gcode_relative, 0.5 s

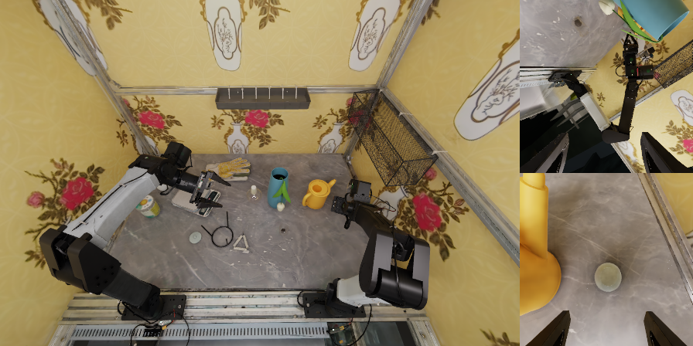R 349 -425 74, 53 -18 -83, -32 -95 0, 67. L 278 63 288, -12 -89 -44, 70 -39 59, 67. Camera -60 -59 800, 64 0 -77, -1 -100 -1

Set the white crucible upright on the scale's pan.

T1 G91 G1 X0.0 Y0.0 Z0.0 A0.0 B0.0 C0.0 S65.7
T2 G91 G1 X0.8 Y-2.4 Z0.8 A0.0 B0.5 C0.5 S66.6
